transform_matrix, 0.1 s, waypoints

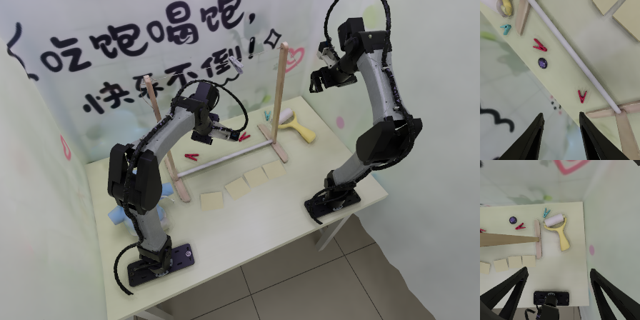R 277 -357 302, 47 0 -88, 0 -100 0, 93. L 325 37 171, 38 -24 -89, -69 57 -45, 50. Camera -295 157 878, 55 -20 -81, -35 -94 0
right matrix: 0.883 -0.003 0.470 0.277 -0.004 -1.000 0.001 -0.357 0.470 -0.003 -0.883 0.302; gripper: 0.093
left matrix: -0.612 -0.691 0.385 0.325 -0.789 0.567 -0.236 0.037 -0.055 -0.448 -0.892 0.171; gripper: 0.050

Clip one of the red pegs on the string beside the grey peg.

left matrix: -0.577 -0.764 0.287 0.345 -0.810 0.581 -0.081 0.062 -0.105 -0.280 -0.954 0.121
